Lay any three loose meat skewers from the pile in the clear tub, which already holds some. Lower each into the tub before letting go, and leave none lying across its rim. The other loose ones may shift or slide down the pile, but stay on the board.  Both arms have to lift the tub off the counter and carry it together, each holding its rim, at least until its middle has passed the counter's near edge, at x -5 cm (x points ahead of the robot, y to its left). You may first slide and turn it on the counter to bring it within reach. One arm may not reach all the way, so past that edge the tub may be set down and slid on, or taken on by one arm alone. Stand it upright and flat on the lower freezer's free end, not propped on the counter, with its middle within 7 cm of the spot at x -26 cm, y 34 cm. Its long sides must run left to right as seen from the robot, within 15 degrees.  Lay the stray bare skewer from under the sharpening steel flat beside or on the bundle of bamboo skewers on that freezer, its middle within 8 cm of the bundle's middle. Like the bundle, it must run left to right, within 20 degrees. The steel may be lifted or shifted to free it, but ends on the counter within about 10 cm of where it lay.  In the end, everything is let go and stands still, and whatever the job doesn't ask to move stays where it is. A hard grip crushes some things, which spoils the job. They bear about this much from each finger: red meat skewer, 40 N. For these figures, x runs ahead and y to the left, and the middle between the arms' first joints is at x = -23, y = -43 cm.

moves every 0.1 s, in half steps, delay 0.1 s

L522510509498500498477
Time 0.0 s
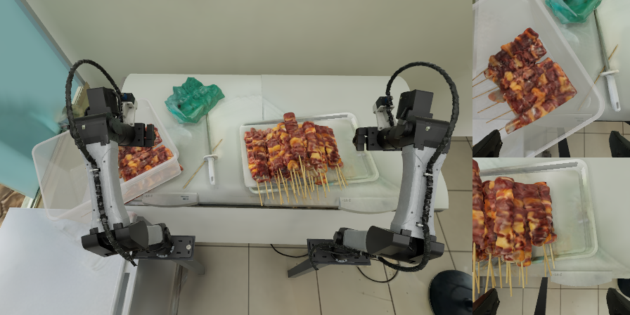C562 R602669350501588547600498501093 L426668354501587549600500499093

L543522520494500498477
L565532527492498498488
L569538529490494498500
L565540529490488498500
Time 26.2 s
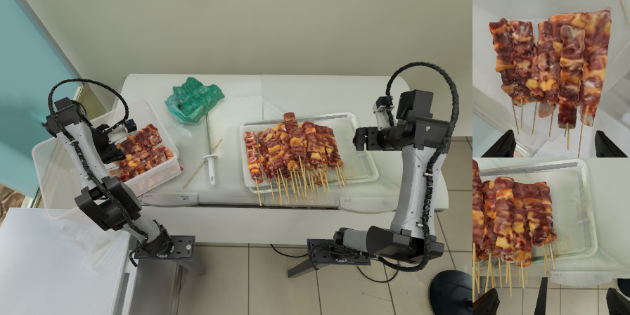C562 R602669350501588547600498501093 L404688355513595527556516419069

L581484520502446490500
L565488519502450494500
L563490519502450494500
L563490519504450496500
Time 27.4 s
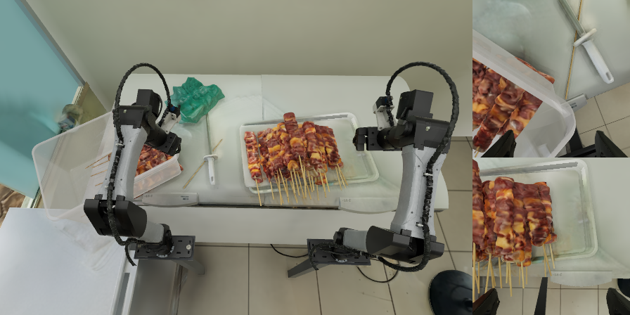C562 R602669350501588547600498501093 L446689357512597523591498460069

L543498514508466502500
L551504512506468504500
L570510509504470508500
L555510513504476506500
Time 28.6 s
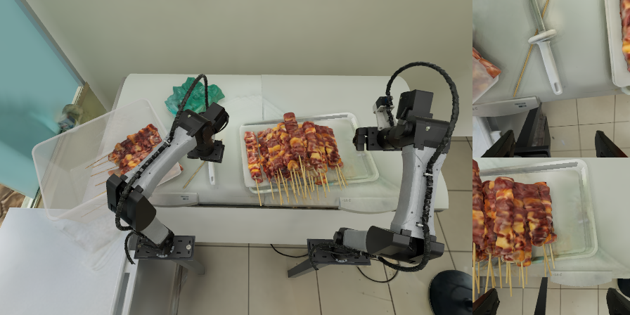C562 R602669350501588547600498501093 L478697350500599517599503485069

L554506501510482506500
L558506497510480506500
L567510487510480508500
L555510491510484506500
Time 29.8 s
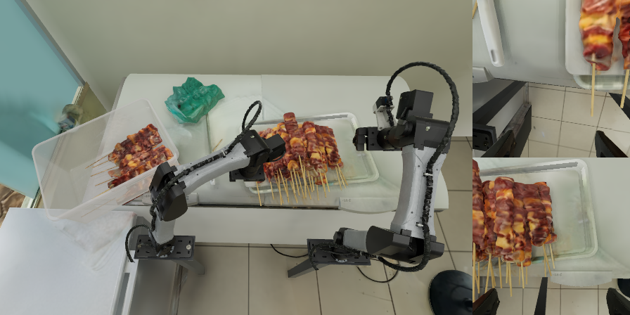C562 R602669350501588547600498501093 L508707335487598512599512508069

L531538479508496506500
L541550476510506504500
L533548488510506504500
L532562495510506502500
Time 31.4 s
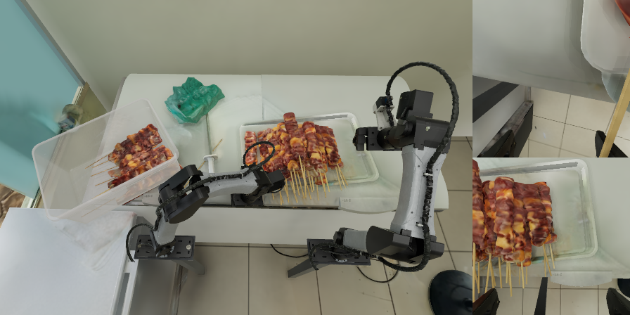C562 R602669350501588547600498501093 L505738325481598510598518510069

L509434555512506495500
L511432561512506497500
L511446571510508496500
L507464574508510496500
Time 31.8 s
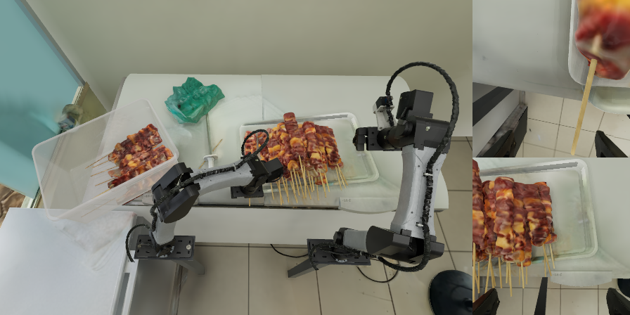C562 R602669350501588547600498501093 L507729332487598512599512510069

L508480576508512496500
L512490579506512496500
L517494575504512496500
L521492569504512494500
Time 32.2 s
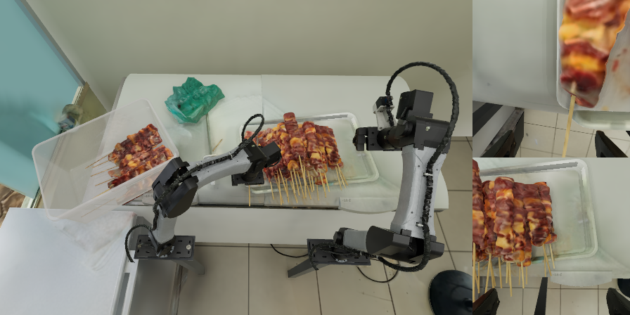C562 R602669350501588547600498501093 L509726342492599514599507508069

L517492557506512496500
L516492547506510496500
L514494543506510496500
L512494541506508496500
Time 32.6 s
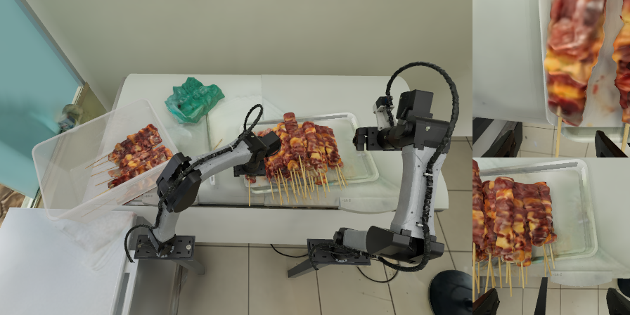C562 R602669350501588547600498501093 L511725349495599514600504505069

L508496538506506498500
L510496537506506498500
L510496537506506498500
L510496537506506498500
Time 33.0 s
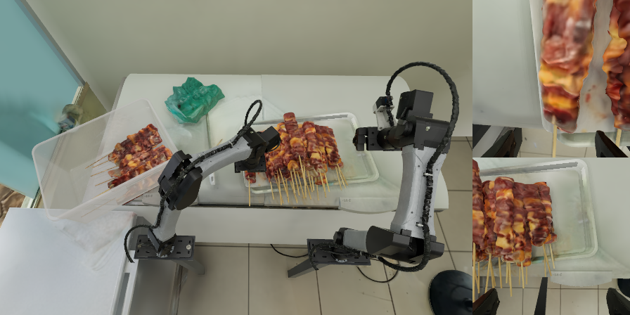C562 R602669350501588547600498501093 L512724353498599514600502504069

L506496534506504498500
L505496528506504500500
L503498522506504500500
L503498518506504500500
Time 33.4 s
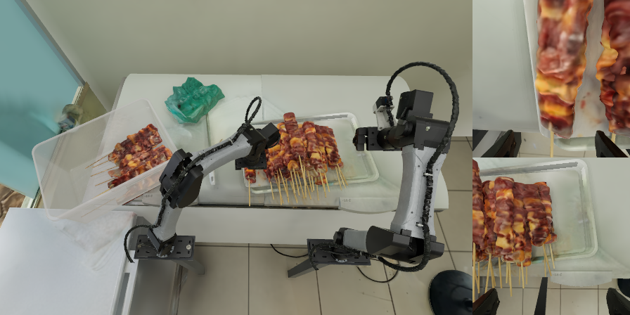C562 R602669350501588547600498501093 L513724355499599514600501503069

L503500518506502502500
L503498518506502502500
L503498518506502502500
L501498516506502502500
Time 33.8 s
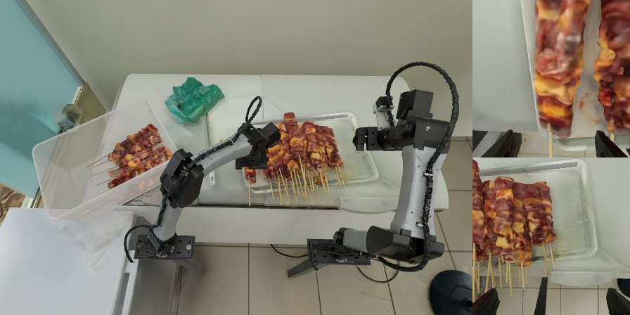C562 R602669350501588547600498501093 L514724356499599514600500502069

L497498512
L498498510
L500500508
L500500504
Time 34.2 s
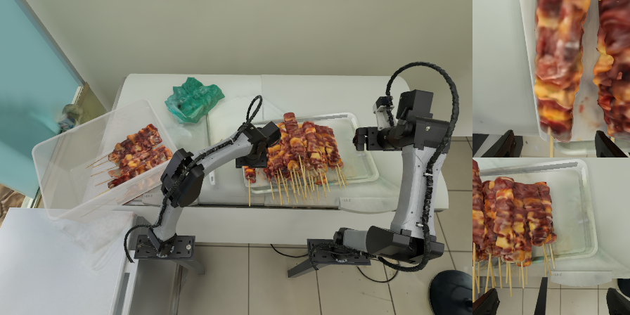C562 R602669350501588547600498501093 L513724357499599516600501501069

hold
hold
hold
L499510514500502498500
L497520526500504498500
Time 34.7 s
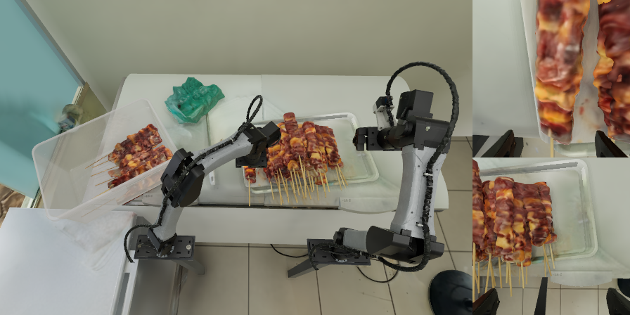C562 R602669350501588547600498501093 L513724357498599517600502501069

L497538528
L499546520
L504546510498506500500
L502542502498506500500
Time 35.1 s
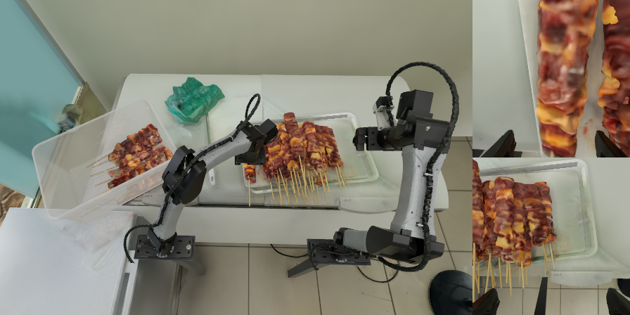C562 R602669350501588547600498501093 L513728362499598518600501501069

L502532500
L498530496
L500528496
L498530494
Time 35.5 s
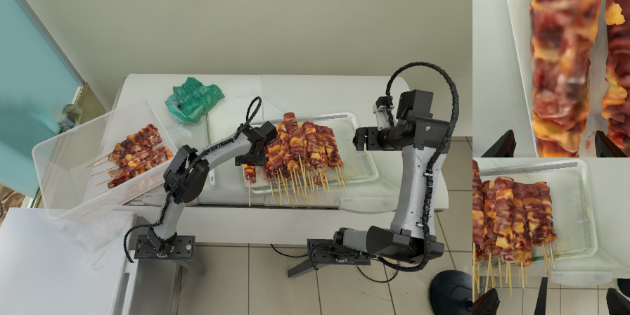C562 R602669350501588547600498501093 L513732363499598518600501499069

L498530494
L496532492
L496528492
L496522492
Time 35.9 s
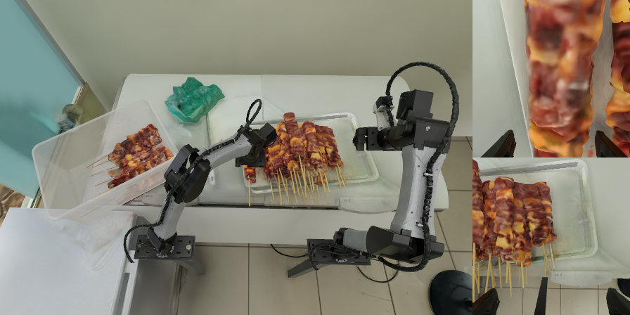C562 R602669350501588547600498501093 L513735363500598518600501499069

L498516492
L496514492
L496512490
L496512492
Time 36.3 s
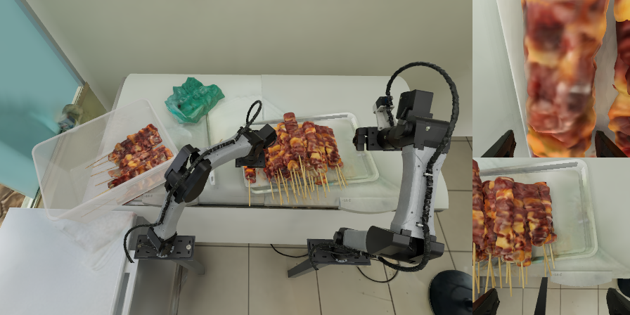C562 R602669350501588547600498501093 L513736363500598518600501499069

L498506494
L500504494
L500504494
L500504494
L500504496
L500504496
L500504496
L500504496
L500504496498500500495
L500504496498500500495
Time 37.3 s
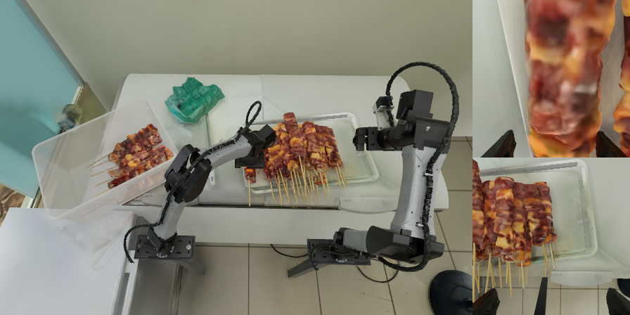C562 R602669350501588547600498501093 L513736363500598518600500499069

L498504496498500502492
L496504496498500502492
L494502496498500504492
L492502496498500506492
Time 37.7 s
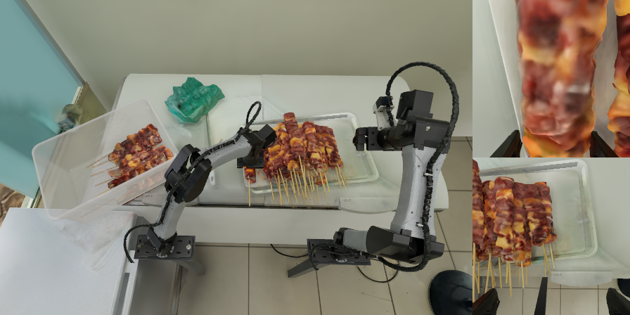C562 R602669350501588547600498501093 L514737363502598517600499498058

L492502496498500506492
L494502496498500504492
L496504498500500502492
L498504498500500502492
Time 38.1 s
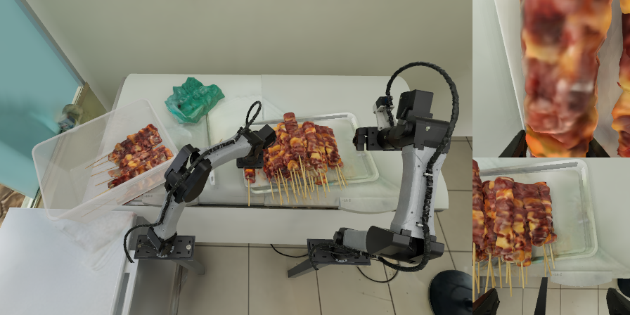C562 R602669350501588547600498501093 L513736363500599517600500498049

L498504498500500502492
L498504498500500502495
L498504498500500502506
L498504498
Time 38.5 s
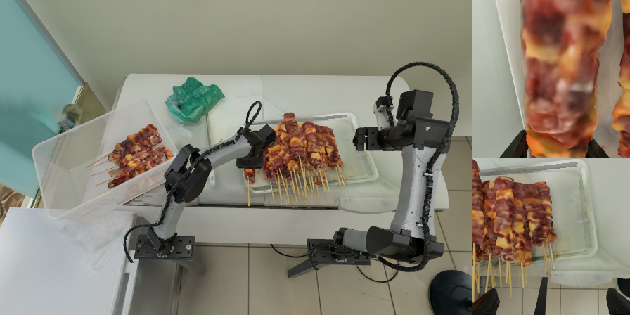C562 R602669350501588547600498501093 L513736363500599517600500498048

L498504498
L498504500
L498504500
L498488498
L498472498
L486428499
L474384501
L468366505
L467358514508500492500
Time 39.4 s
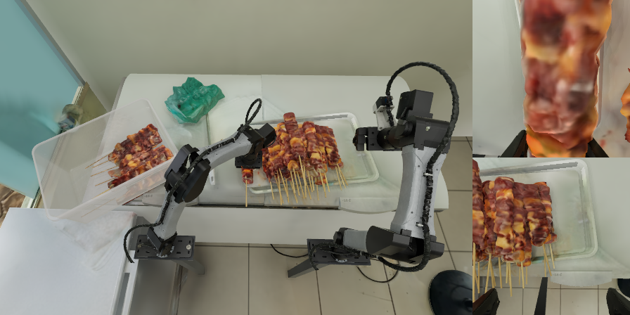C562 R602669350501588547600498501093 L510732361495599512600505498048

L475380515511500488500
L487400513513500489500
L503420512515500487500
L509432514515500487500
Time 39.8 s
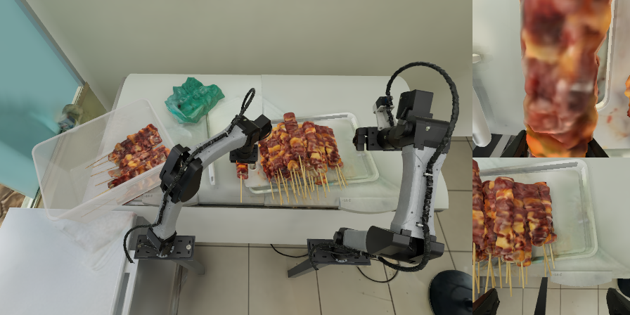C562 R602669350501588547600498501093 L505724361493599509600507498048

L513434517517500485500
L515432519517500485500
L513436519517500485500
L511450515515500487500
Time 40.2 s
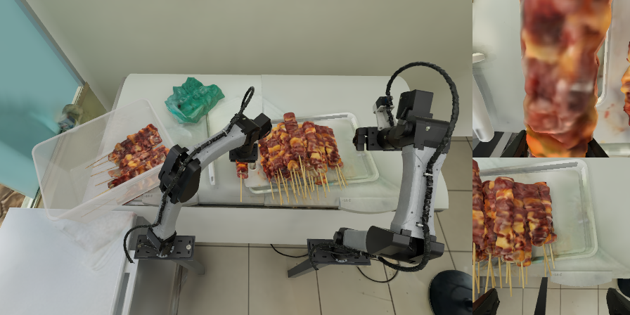C562 R602669350501588547600498501093 L506721361495599511600505498048

L504474508508500492500
L502498506
L502512504
L500514504
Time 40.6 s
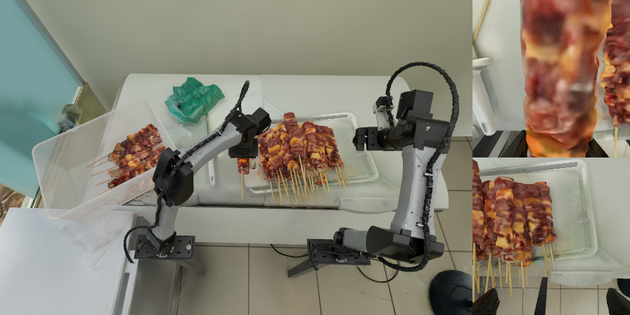C562 R602669350501588547600498501093 L506714362500599516600500498048

L500514504
L500514504
L498514502
L498514500
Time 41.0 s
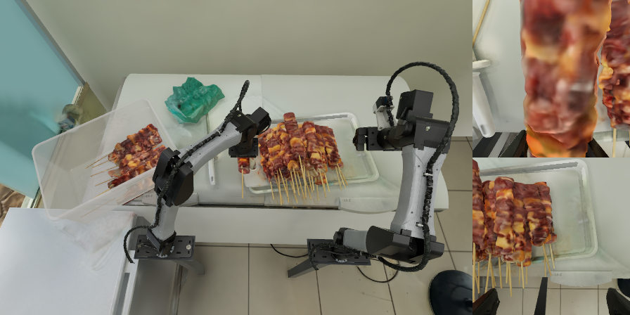C562 R602669350501588547600498501093 L507714363501598517600499498048

L498514498
L498514498
L498512498
L498506498
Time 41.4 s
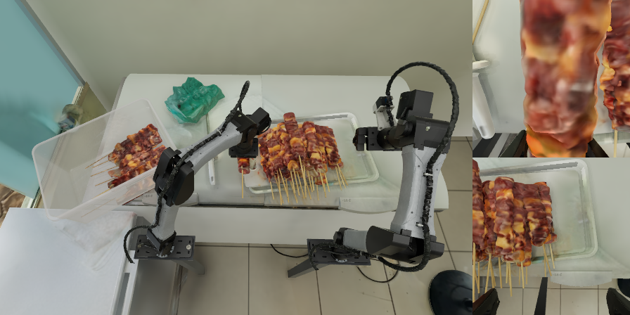C562 R602669350501588547600498501093 L507715363500599517600500498048

hold
hold
hold
L482476501502504500500
L466454504504510498500
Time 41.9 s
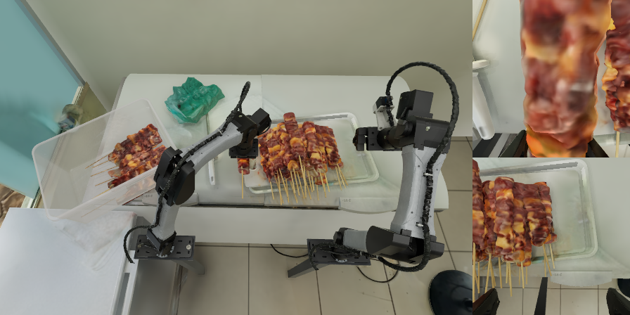C562 R602669350501588547600498501093 L507716363500599516600501498048

L440418507508516496500
L420380504512520495500
L408352502516524491500
L404346500517526489500
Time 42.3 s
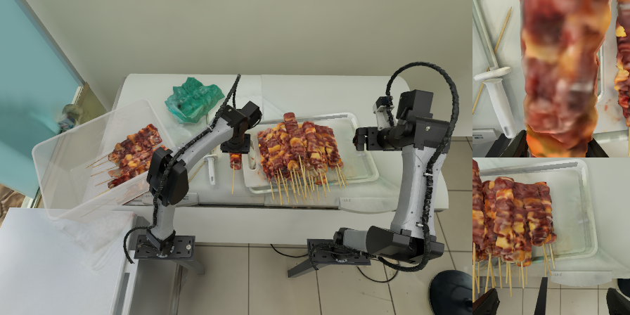C562 R602669350501588547600498501093 L498709366500598518600501493048

L401360509516524491500
L397376515514520493500
L405404516514522497500
L415424512512526499500
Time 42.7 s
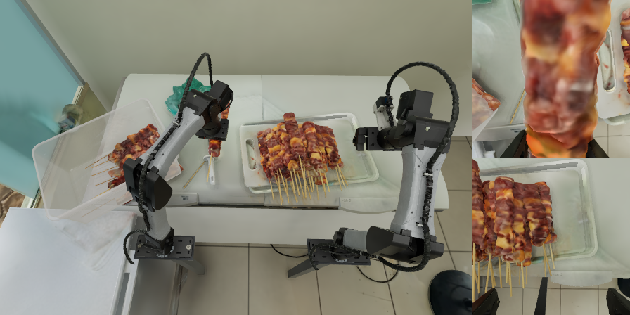C562 R602669350501588547600498501093 L480691370504597525599499487048

L442438505512528499500
L445442509514538501500
L443440513518544503500
L453444512518540501500
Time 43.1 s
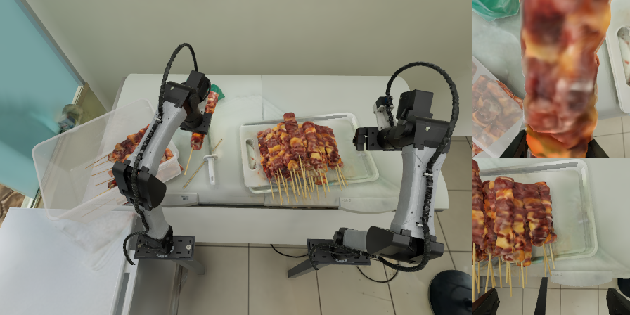C562 R602669350501588547600498501093 L467687373503597525597503476048

L447444514520538503500
L445446515522538503500
L433446519522538505500
L455450516520530501500
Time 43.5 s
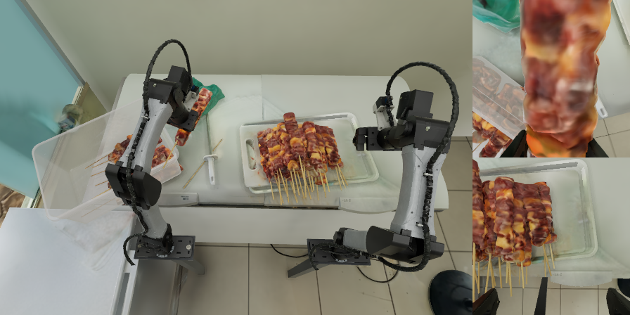C562 R602669350501588547600498501093 L455685376502596527592508462048

L457452516522530501500
L455454518522530501500
L441454521522530501500
L449454518522524501500
